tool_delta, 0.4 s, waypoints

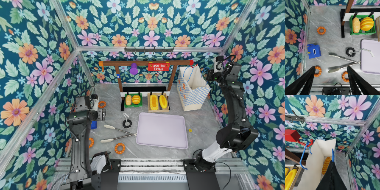R 454 510 620, -4 37 93, 100 -6 7, 1. L -266 645 367, 0 83 56, 100 0 0, 74. Camera 901, 1 78 63, 100 -1 0

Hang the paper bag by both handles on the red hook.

R519493514494503483499 L500500500500500500499
